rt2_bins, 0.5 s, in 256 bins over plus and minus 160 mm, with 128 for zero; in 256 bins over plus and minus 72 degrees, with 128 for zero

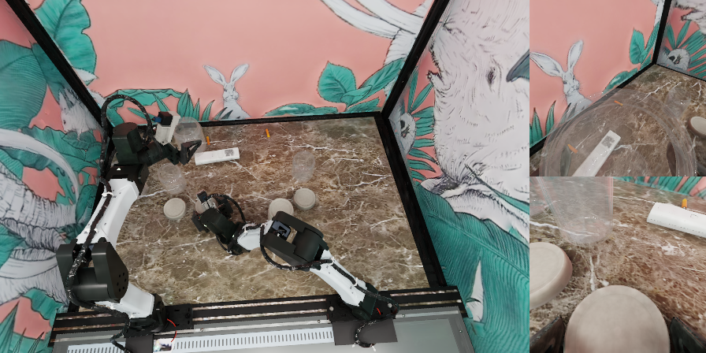R 363 175 20, 77 47 -43, 53 -85 1, 90. L 471 179 293, 65 -71 -27, -73 -68 3, 84. Camera -82 -28 992, 49 -1 -87, -6 -100 -2

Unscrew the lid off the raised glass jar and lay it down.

0 119 109 174 125 130 132 0 140 123 111 130 131 137 71
